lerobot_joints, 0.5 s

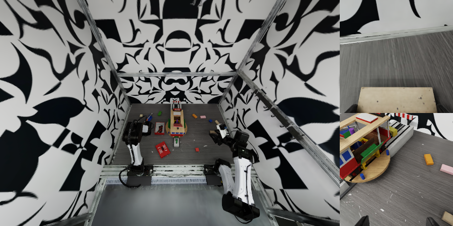R joints -22 34 41 -48 -46 -32, 214 -260 241, 75 47 -46, 53 -85 0, 54. L joints -4 114 50 -19 -61 -82, 316 426 20, 12 86 -49, 99 -15 -2, 74. Camera -116 79 904, 62 -1 -78, -1 -100 1
{"right_j1.pos": -21.5, "right_j2.pos": 33.5, "right_j3.pos": 40.7, "right_j4.pos": -48.3, "right_j5.pos": -46.3, "right_j6.pos": -31.6, "right_grip.pos": 60, "left_j1.pos": -4.3, "left_j2.pos": 113.9, "left_j3.pos": 50.0, "left_j4.pos": -18.9, "left_j5.pos": -61.1, "left_j6.pos": -81.5, "left_grip.pos": 81}

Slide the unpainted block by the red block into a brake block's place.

{"right_j1.pos": -21.5, "right_j2.pos": 33.5, "right_j3.pos": 40.7, "right_j4.pos": -48.3, "right_j5.pos": -46.3, "right_j6.pos": -31.6, "right_grip.pos": 60, "left_j1.pos": -4.4, "left_j2.pos": 83.9, "left_j3.pos": 25.1, "left_j4.pos": 21.1, "left_j5.pos": -38.7, "left_j6.pos": -27.7, "left_grip.pos": 36}
